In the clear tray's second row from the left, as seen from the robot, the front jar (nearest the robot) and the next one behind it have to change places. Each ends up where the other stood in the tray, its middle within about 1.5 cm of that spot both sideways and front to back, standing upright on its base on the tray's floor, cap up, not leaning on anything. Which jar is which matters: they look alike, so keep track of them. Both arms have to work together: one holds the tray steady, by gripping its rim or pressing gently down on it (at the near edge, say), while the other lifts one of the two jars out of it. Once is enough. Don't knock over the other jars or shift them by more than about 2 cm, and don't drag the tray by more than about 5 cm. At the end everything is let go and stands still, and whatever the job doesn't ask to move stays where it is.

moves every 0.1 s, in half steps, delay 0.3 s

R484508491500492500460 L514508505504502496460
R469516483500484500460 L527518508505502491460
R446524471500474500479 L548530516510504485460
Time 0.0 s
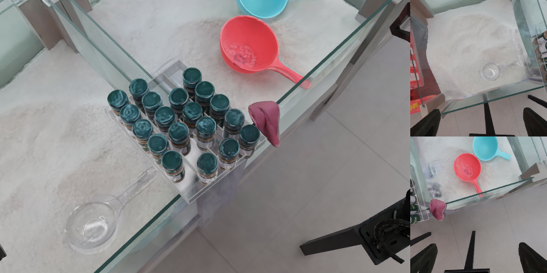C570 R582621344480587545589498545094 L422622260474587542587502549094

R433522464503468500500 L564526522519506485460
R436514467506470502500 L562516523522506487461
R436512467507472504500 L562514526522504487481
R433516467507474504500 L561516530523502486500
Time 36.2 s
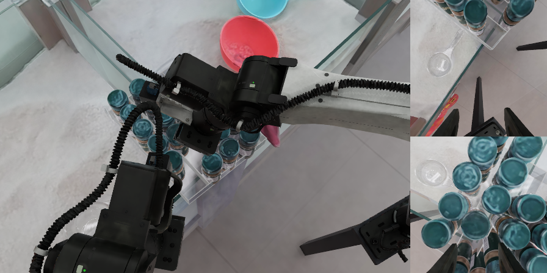C570 R494662312462591514533499595047 L481651268504596528599501483051

R515456495502500510500
R508466497500500508500
R504464498502500510500
R501458499502500513500
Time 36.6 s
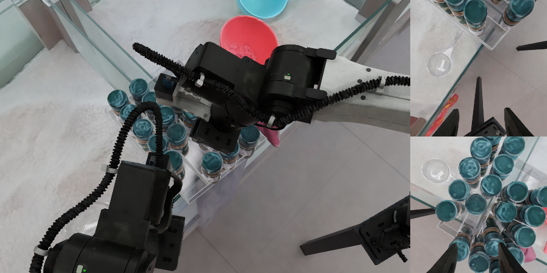C570 R499655311460591514533499595047 L481651268504596528599501483051

R500454500504500514500
R497454500504500514500
R496456502504500514500
R493460502504500514500
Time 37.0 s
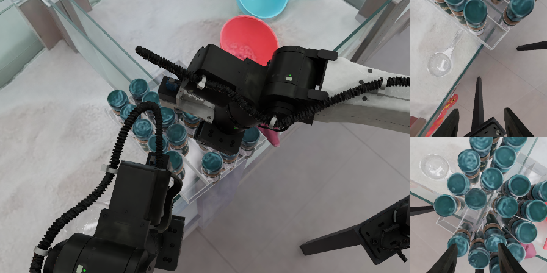C570 R500655310462591514533499595047 L481651268504596528599501483051

R493460502504500514500
R493460502504500514500
R493458502504500514500
R492458503504500514500
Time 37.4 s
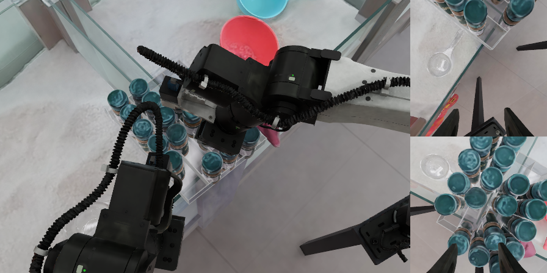C570 R501655310462591514533499595047 L481651268504596528599501483051

R492460503504500514500
R492468503502500513500
R492470503501500511500
R492470503503500511500
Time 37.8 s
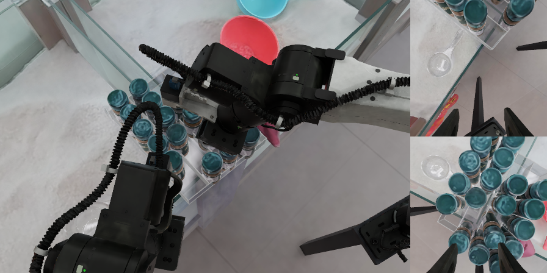C570 R501654310460591514533499595047 L481651268504596528599501483051

R492470503503502511500
R490470505503502511500
R492470503502500510500
R490470502502500510500
R490470502501500511500
R492470503502500510500
R490470502503500511500
R492470503503502511500
R492470503503502511500
R490470502502500510500
R490470502502500510500
R490470502501500511500
R490470502501500511500
R505478512502502510463
R518486524502502510463
R527508532502502510482
R519518533502500513500
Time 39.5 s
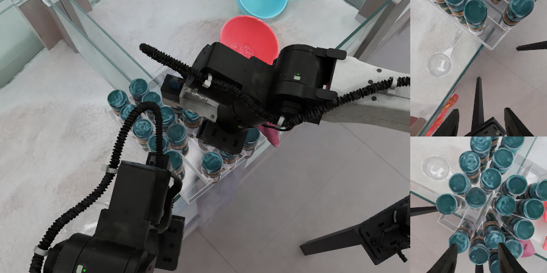C570 R501654310461591514533499594028 L481651268504596528599501483051

R504520525502498515500
R485502516505496518500
R474494511505496521500
R468488509505498521500
